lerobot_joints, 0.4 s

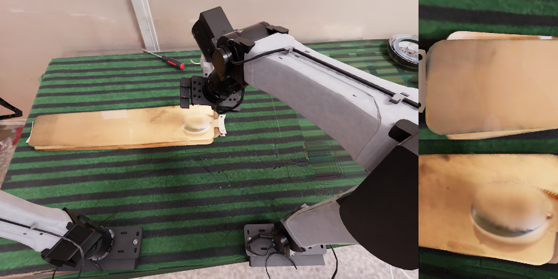R joints 29 91 76 -52 -8 27, 313 -28 170, 27 31 -91, 11 -95 -29, 95. L joints 53 111 97 -74 27 46, 289 484 159, 39 -24 -89, 5 -96 28, 95. Camera -5 -33 587, 46 -2 -89, -2 -100 1
{"right_j1.pos": 29.2, "right_j2.pos": 91.0, "right_j3.pos": 75.9, "right_j4.pos": -52.0, "right_j5.pos": -7.8, "right_j6.pos": 26.5, "right_grip.pos": 100, "left_j1.pos": 53.0, "left_j2.pos": 110.8, "left_j3.pos": 97.3, "left_j4.pos": -73.7, "left_j5.pos": 27.3, "left_j6.pos": 45.8, "left_grip.pos": 100}

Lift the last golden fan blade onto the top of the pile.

{"right_j1.pos": 29.1, "right_j2.pos": 92.5, "right_j3.pos": 76.4, "right_j4.pos": -53.3, "right_j5.pos": -5.8, "right_j6.pos": 27.9, "right_grip.pos": 100, "left_j1.pos": 53.2, "left_j2.pos": 110.4, "left_j3.pos": 98.2, "left_j4.pos": -75.4, "left_j5.pos": 25.8, "left_j6.pos": 46.1, "left_grip.pos": 100}
